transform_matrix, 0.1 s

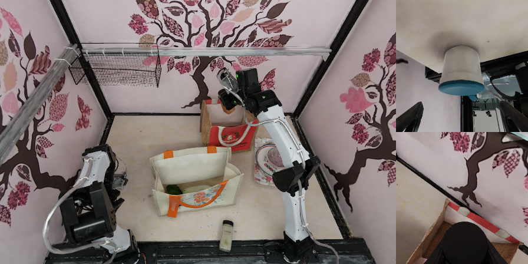R 532 -67 349, 77 35 -54, 53 -81 23, 43. L 142 417 120, -47 25 -85, -47 -88 -1, 95. Camera -124 68 896, 64 -3 -77, -2 -100 2
right matrix: 0.358 0.533 0.767 0.532 0.468 -0.813 0.347 -0.067 0.808 0.235 -0.540 0.349; gripper: 0.043
left matrix: 0.749 -0.468 -0.469 0.142 -0.394 -0.884 0.254 0.417 -0.533 -0.006 -0.846 0.120; gripper: 0.095

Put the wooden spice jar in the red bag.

right matrix: 0.349 0.531 0.772 0.530 0.467 -0.813 0.348 -0.068 0.812 0.240 -0.532 0.355; gripper: 0.032
left gripper: 0.096
